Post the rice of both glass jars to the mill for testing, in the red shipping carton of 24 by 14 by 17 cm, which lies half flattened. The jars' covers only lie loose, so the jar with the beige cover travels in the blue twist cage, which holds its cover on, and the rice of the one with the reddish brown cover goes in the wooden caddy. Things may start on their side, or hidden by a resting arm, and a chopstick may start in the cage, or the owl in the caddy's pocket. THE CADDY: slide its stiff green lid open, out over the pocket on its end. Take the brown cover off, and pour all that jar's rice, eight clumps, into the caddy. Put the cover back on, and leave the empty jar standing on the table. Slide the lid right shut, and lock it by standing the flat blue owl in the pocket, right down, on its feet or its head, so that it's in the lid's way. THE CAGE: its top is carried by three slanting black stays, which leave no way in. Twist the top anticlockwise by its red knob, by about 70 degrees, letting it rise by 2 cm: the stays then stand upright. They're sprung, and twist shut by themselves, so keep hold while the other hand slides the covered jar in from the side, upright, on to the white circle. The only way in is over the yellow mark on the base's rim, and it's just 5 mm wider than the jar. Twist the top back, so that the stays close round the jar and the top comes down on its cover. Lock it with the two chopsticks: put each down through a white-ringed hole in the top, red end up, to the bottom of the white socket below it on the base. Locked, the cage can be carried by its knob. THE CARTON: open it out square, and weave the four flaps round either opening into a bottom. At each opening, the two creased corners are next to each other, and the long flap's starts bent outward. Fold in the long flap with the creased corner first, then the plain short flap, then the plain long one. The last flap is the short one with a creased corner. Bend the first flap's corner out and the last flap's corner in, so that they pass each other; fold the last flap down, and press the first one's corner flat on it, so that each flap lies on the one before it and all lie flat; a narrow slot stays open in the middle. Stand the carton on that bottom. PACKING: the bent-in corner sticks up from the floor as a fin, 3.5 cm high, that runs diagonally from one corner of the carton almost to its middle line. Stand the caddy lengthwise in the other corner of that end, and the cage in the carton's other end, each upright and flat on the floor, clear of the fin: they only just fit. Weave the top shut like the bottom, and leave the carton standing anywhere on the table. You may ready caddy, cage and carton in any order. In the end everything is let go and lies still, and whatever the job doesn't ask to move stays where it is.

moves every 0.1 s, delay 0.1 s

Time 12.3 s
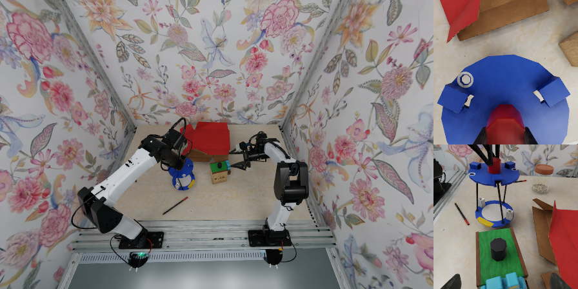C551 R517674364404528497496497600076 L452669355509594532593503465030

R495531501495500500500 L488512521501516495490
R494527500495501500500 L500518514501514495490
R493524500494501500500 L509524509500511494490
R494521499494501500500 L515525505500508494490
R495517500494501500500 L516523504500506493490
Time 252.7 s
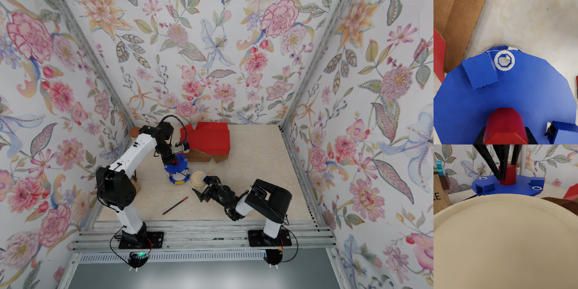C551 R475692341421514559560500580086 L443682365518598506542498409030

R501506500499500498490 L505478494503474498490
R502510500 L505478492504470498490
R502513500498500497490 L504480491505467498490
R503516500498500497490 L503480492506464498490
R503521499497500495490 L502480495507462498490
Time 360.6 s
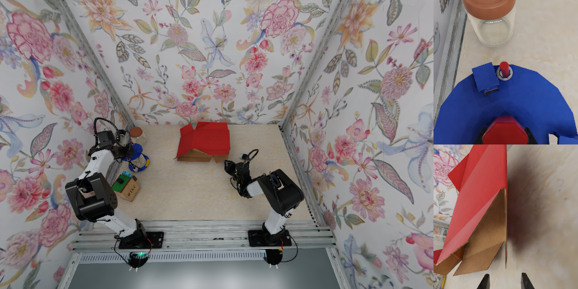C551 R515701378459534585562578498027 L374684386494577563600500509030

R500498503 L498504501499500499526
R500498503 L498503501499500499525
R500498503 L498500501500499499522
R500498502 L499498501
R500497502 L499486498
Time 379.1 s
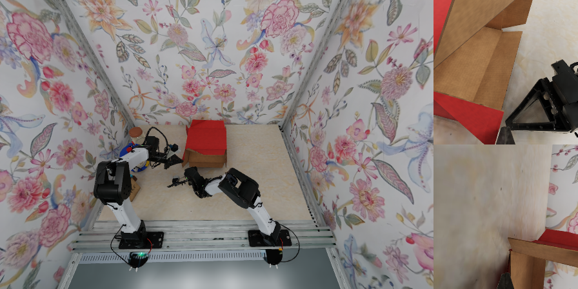C551 R456710371454544577489411544002 L451693374583554514521492403000

R526421474483502508528 L499496508503491515500
R527426483483506511520 L499496509503491515500
R528443498483511512536 L498495511503491515500
R530455510482514512525 L497495513503491515500
R533457524482518515537 L495494517504491515500
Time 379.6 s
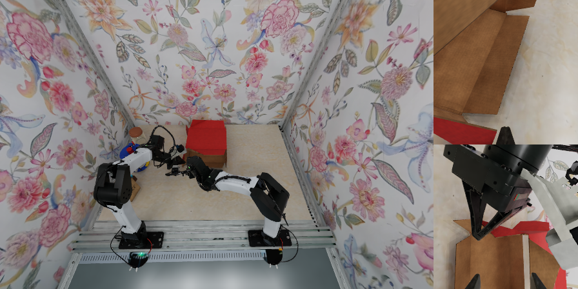C551 R462678367450546573505417556049 L454696373573566516527492404000

R533451532483519519524 L493492522506490515500
R535456544482520523522 L492491520506492512500
R537465551479520525511 L492491517506493508500
R539490556474518525506 L493491514505495506500
R537517557469515523500 L494490512505496504500
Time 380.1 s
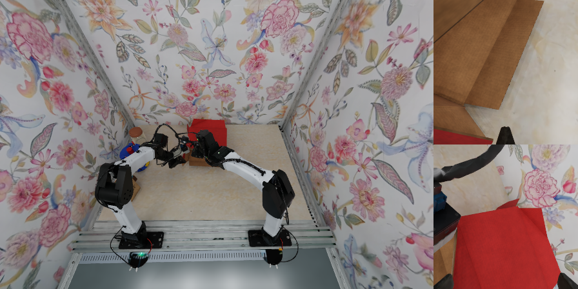C551 R475656387457547577541434563090 L454697375564574519533496406000

R538545550464511522500 L492480504504497502500
R538555543462509522500 L490471497503498501500
R534552530464506521500 L486464493504498501500
R528544522468504521500 L484456493506499500500
R518533511474501518500 L491455502515486503500
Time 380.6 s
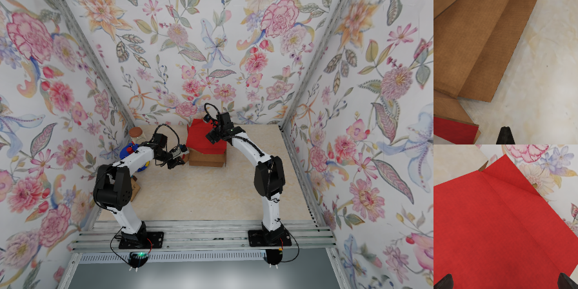C551 R495669412457563565567474570090 L452695372563576517533493406000

R511526505479500515500 L501457508523474507500
R502517498486499510500 L508465513528462504500
R495509494491498506500 L514467522532456499500
R494505493494498504500 L508467529532451488500
R495503495496499503500 L504463530532449478500
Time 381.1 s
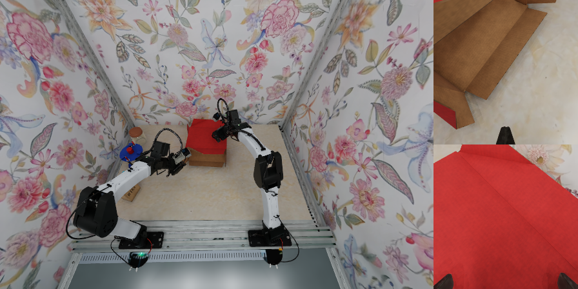C551 R501676416450568553571497570090 L457689365550574545555512417000

R496505496497499502500 L501456525529453471500
R497506497497499501500 L500448521527459466500
R497506497 L497445520524466467500
R498506497 L496447517521472470500
R498506497 L494453516518480478500
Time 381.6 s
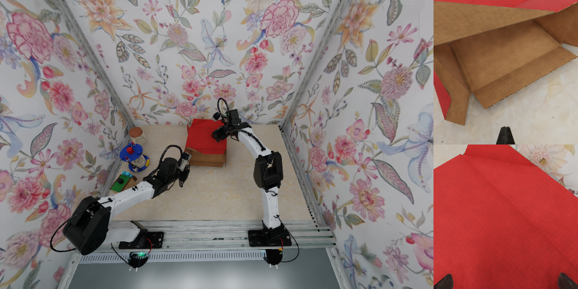C551 R500676415449568553571499571090 L461689365539554574585508449000

R498505497 L494458515515485484500
R498505498 L493463515513489489500
R498505498 L494466512512491492500
R498505498 L494469511511493493500
R498506498 L494471510510493494500
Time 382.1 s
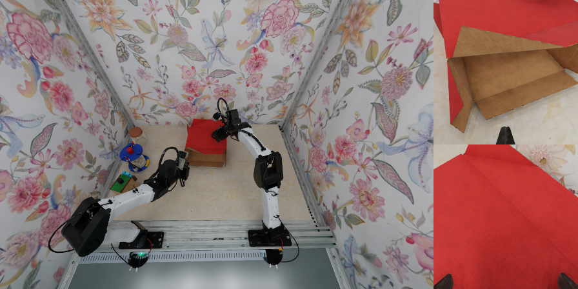C551 R500676415449568552571499571090 L461685366537545581591502458000

R498506498 L494471509510493494500
R498505498 L494472509510493494500
R498504498 L494472509510494494500
R498504498 L494472509510494495500
R498504499 L495472509510494495500
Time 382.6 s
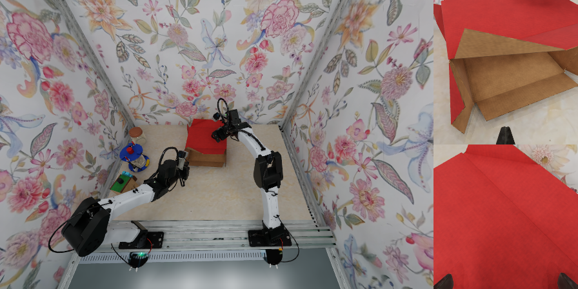C551 R500676415448568552570499571090 L461685366537545582591501458000

R499503499 L495472509510494495500
R499502499 L494472509510494495500
L494472509510494495500
L495472509510494495500
L495472509510494495500
L494472509510494495500
L494472509510494495500
R500500500 L500500500500500500500
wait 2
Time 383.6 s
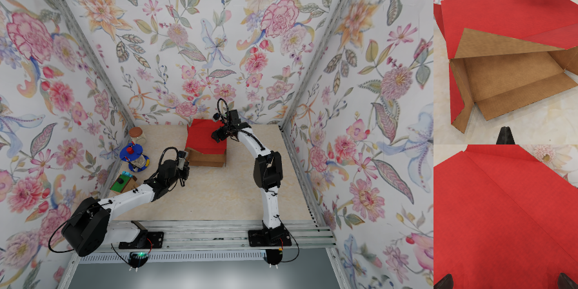C551 R500677415448569551570500571090 L461685366537546581591501458000

L498494503503498499500
L497489505504497499500
L498491504503498499500
L500496502502499499500
L500498501501500500500
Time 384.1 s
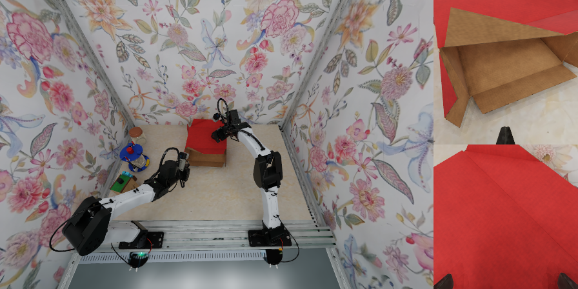C551 R500677415448569551570501571090 L462688365538549579590500456000

L500497502
L499495503
L498493504503498499500
L498492504503498499500
L498492505504498499500
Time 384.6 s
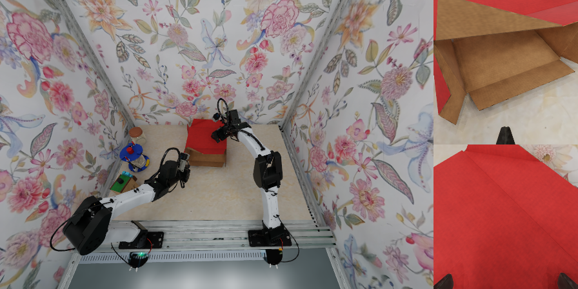C551 R500677415448569551570501571090 L462689364539551577589500455000

L498492505504497499500
L498491505504497499500
L498490506504497499500
L498490506504497499500
L498490506504497499500
L498490506504497499500
L498490506504497499500
L498490506504497499500
L498490506504497499500
L498490505504498499500
L499491505504498499500
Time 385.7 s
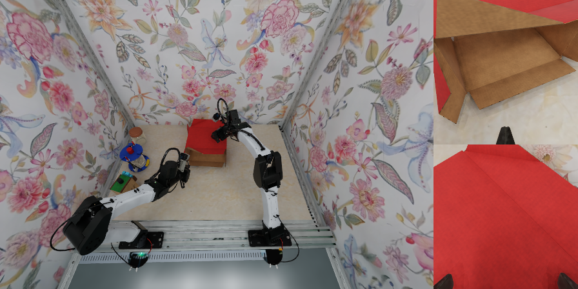C551 R500677415448569551570501571090 L462690364538551577589500455000

L500491504503499498500
L500491504503499498500
L497483509506498497500
L494476513508497496500
L491469517510497495500
L489464520512496494500
L489458521513496493500
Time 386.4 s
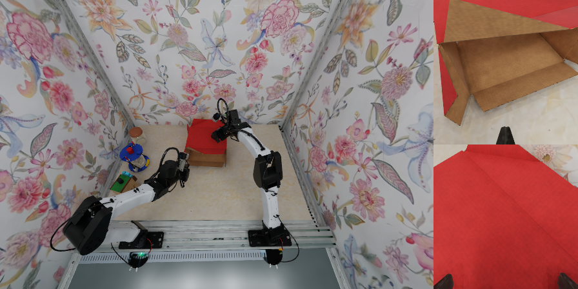C551 R500677415448569551570501571090 L460688366537549579590501457000

L491454521515497493500
L495459517513498494500
L497467512510499495500
L499474508508500496500
L499476507507500497500
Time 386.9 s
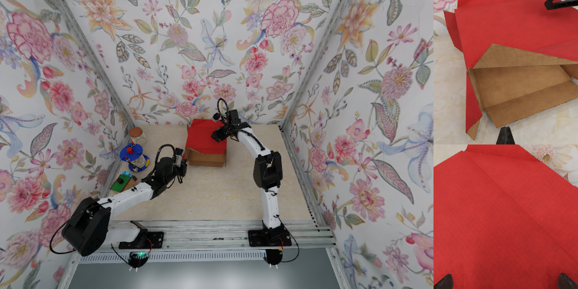C551 R500677415448569551570501571090 L458682370536542583592500460000

L498477507507500497500
L498477507507500497500
L498477507507500497500
L499477506507500497500
L499477506507499497500
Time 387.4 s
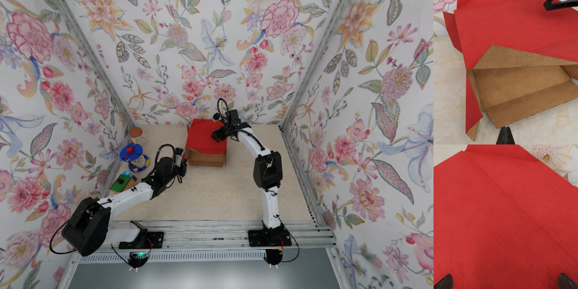C551 R500677415448569551570501571090 L458682370536542583592501460000

L499477506507499497500
L499477506507499497500
L499477506507500497500
L499477506507500497500
L499478506507500497500
L500500500500500500500
hold
hold
hold
hold
L500500500
L501500499
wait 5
R493494491501498499500 L499499506498505504500
R487488481502496497500 L499499511496510508500
R476478463504493495500 L498496519494520513500
R469468448506491493500 L495493524493527516500
R469461438508491491487 L492496519492535515500
R472458437510492491487 L492503510491541513500
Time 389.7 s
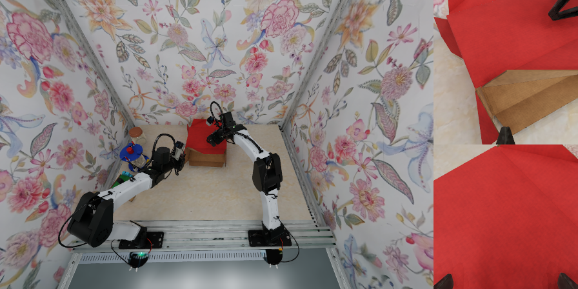C551 R491675404447571546564498577087 L455680378542551575584508447000

R479472439510495489474 L491512497490546508500
R484487441509497488480 L491515488490548503500
R487504448509499487468 L495518480491545497500
R489510456511500487478 L498517475492541492500
R488516469515501488469 L502514474494534490500
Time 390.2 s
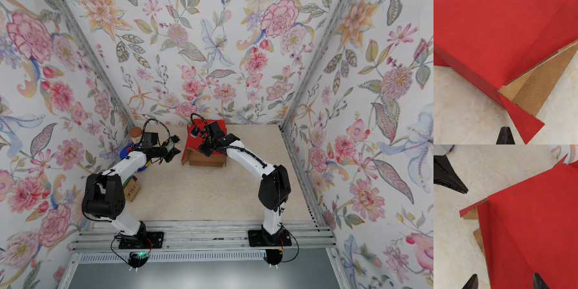C551 R478669378449573546552484584042 L447685384564562544552507415000

R487518479520500489479 L503508477495527489500
R482524491526498489480 L504500482498519491500
R478528500531495489490 L504494487499512492500
R473531511536491488491 L504491490500507494500
R469536520540488486500 L502492494499504495500
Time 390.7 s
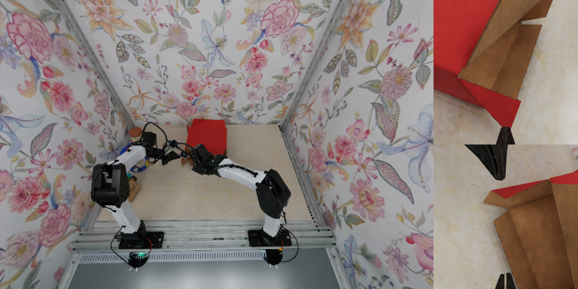C551 R470684366457571555539459583001 L447690379577560523529500404000

R471541526542486483500 L501493496499503495500
R474539526542484482500 L501493497499502495500
R479523525540485484500 L500493498499502496500
R482510523538486487500 L500493498499501496500
R486499519532490490500 L500493498499501496500
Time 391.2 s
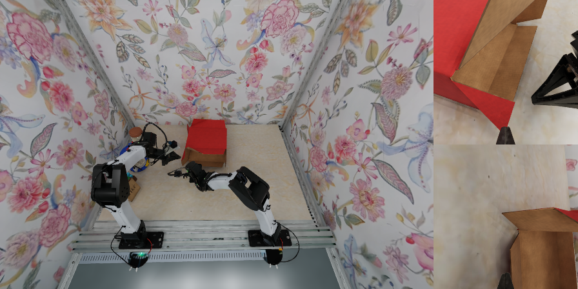C551 R460708371456556570506424564000 L447689378578559522527500404000

R490496514527492492500 L500493498499501496500
R495493508519496495500 L500493498499501496500
R499492504512499498500 L500493498499501496500
R502493502508501500500 L500493498499501496500
R503496500505501500500 L500493499499501496500
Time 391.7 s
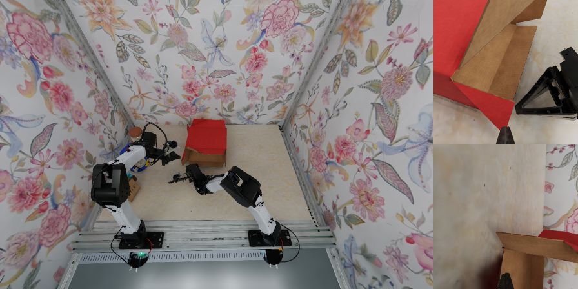C551 R455708376452542577493411545000 L447689378578559522527500404000

R504499499504502500500 L500494499499501496500
R505501499502502499500 L500495499499501497500
R506502498502502499500 L500498499
R506503498
R505503498
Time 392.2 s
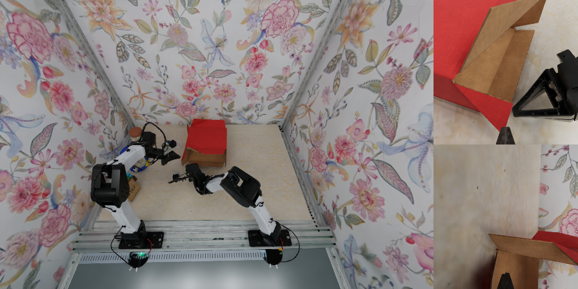C551 R455707376451540578493410543000 L447688377579557521526499404000

R505503498
R505502498
R505502498
R505502498
R505502498
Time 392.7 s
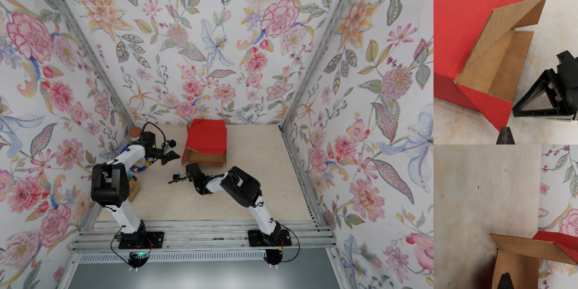C551 R455707376451540578493410542000 L447688378580556521526498403000

R505502498
R505502499
R503500500
R502499501
hold
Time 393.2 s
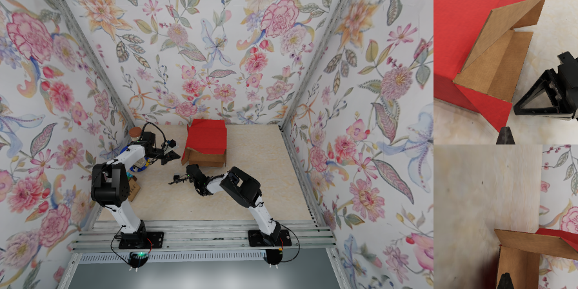C551 R456708375453540579493409542000 L447688377580556520526498403000

hold
hold
hold
R492501508
R482501516
R478500519
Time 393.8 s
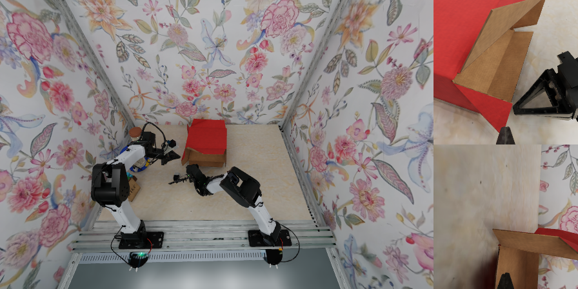C551 R455708376453539579494409541000 L447688377580556520526498403000

R481499516
R491501509 L507506502
R497502505 L513513504
R498502503 L515515505499498504500
R498501503499500499500 L514517503497497508500
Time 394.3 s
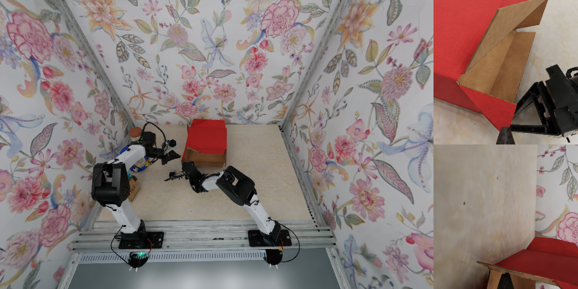C551 R449708380452538579495409540000 L448689379580556521526499404000

R496498503 L511514502497495511500
R496497503500499501500 L505513503497494513500
R495496502 L502511505497493514500
R494495502 L501508506497493515500
R493495502500499502500 L500508508498492516500
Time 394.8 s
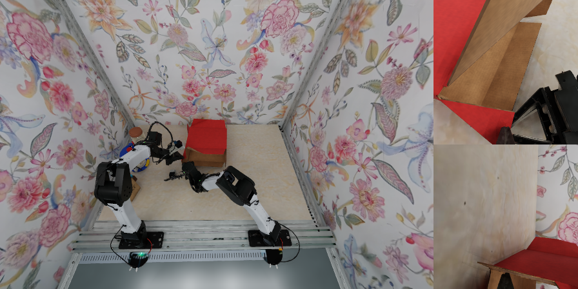C551 R449708380452538579495409540000 L452692379573564521529498404000

R493493502 L498510509498492516500
R493494502 L497510506498493513500
R493495502 L496510504498495509500
R494496502 L496509501498496507500
R494496501 L498508501498497505500
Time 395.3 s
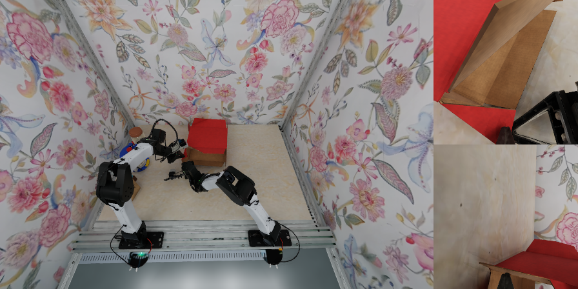C551 R449707381452537579495408540000 L452693382564573524534501406000

R494497501 L499507501498497504500
R494497501 L499506501499498504500
R494497501 L500506500499498504500
R494497501 L500506500499498504500
R494497501 L500506501499498504500
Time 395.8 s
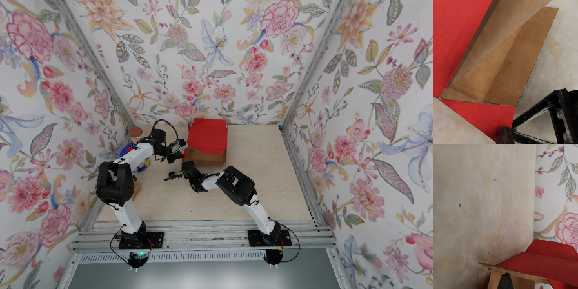C551 R449706381452537579495408540000 L451693382563574524535501406000

R496498500 L500505500499498503500
R497500499 L501505500499499503500
R499502499 L501504500499499503500
L501504500500499503500
L501503500
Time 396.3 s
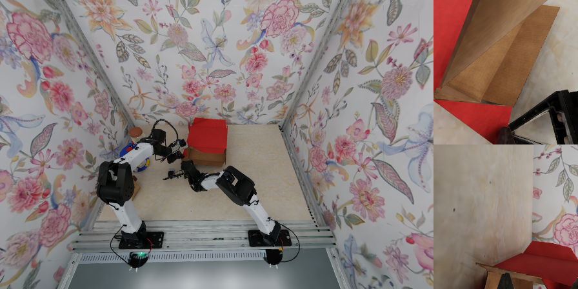C551 R448705381452536580496408539000 L451694382563574524535500406000

R500502499 L501503500
L501503500
L501503500
L501503500
L501503500
L500502500
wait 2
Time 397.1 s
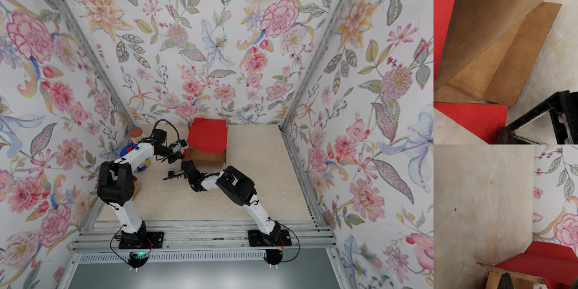C551 R448706381452537579496408540000 L451694382561576524536501407000

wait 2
R506497493
R512494485
R519491479
R521478477502500502500
R517445475492497507514 L496493495
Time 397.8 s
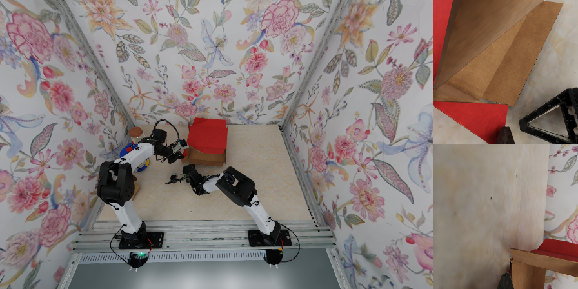C551 R452712375453543577490411544000 L451695382560576525536501407000

R515422472480494510509 L491485491
R520409485475497514528 L486477487
R526414496473500515520 L484470484
R536433515473506514533 L492466490508490499500
R543452521472509512522 L502466495516480499500
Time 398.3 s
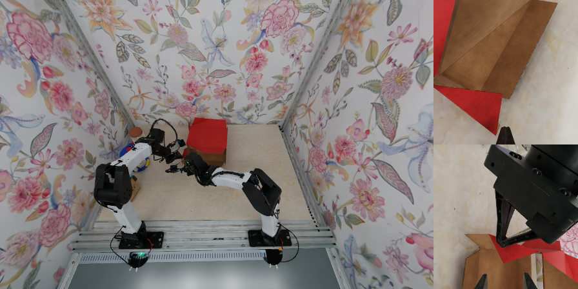C551 R457680372443547567504420560036 L449691379559576526537502407000

R545460525473511513532 L509471499518470494500
R546455528475513515521 L512473509519464488500
R548453534478515518525 L509474518519460480500
R550456539479517520515 L507474520519458475500
R551479543476518520510 L508467518521463473500
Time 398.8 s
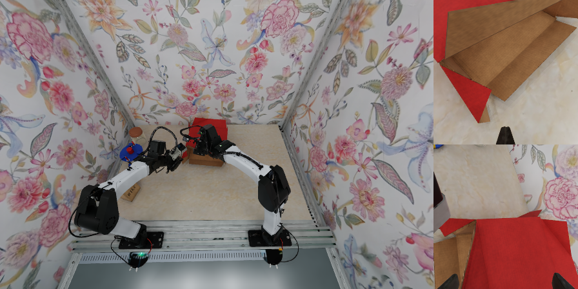C551 R474660389445553564531442575084 L452688373549568555567511426000

R550502548473518519500 L510458516523468472500
R546533546469517517500 L508454516522474475500
R542550542467517516500 L505456514520479479500
R532555530470514513500 L501462513516486485500
R523551521474511512500 L497470511512491490500
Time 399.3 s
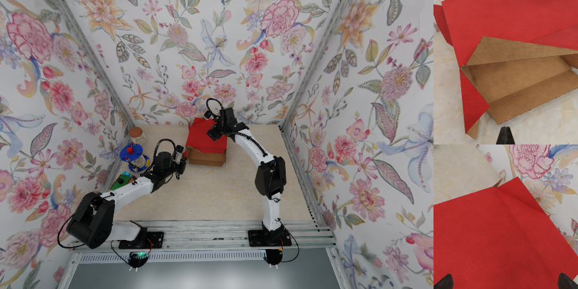C551 R494663412449561561562476575090 L457684374541546578588503452000

R515537512481507510500 L496475509509494493500
R510525508486505508500 L498480506507496495500
R505510504492503506500 L499483504506498497500
R503500501496501504500 L499485503505499497500
R502496499 L500485502505499498500
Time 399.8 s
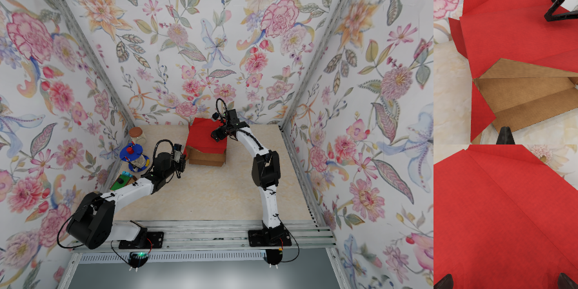C551 R499678417450569552571498571090 L456681376539540583591500458000

R502495499 L500485502505499498500
R503496500 L500485502505500498500
R503497500 L500486502505500498500
R503497500 L500486502505500498500
R503497500 L500486502505500498500
R503497501 L500486502505500498500
R503497501 L500486502505500498500
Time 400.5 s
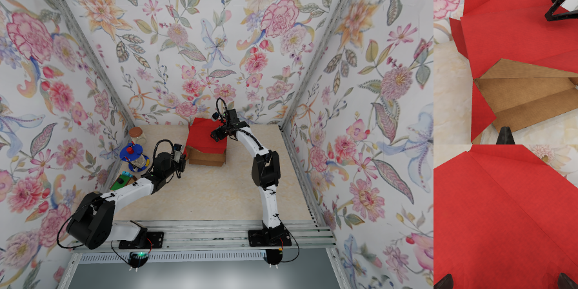C551 R499678417449569551571500570090 L456681376538540583591500458000

R503497500 L500487502504500498500
R503498500 L500491502503500499500
R503499500 L500496501
R503499500 L500498501
R503499500
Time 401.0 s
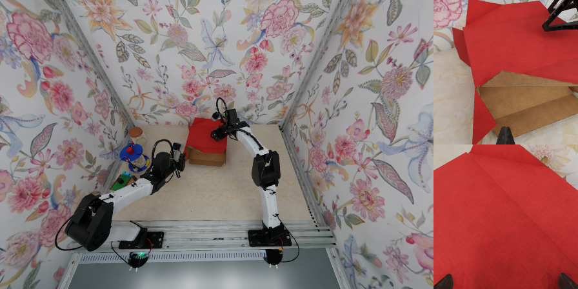C551 R499677417449569551571500570090 L456677376539536585591500458000

R503499500
R503499500
R503499500
R503499500
R503499500
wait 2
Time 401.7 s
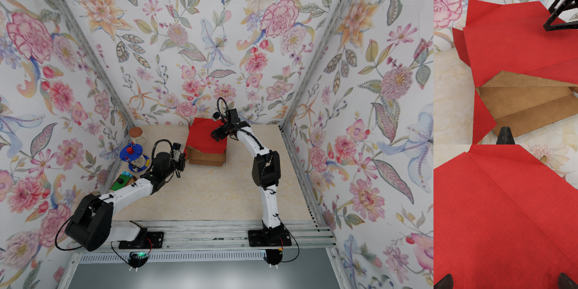C551 R500677417448569551571501570090 L456677376539536585591500458000

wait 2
R499507501504500502500
R498516502507500505500
R501527498502500503500
R504528494497501500500
R504529493493502498500 L505498510
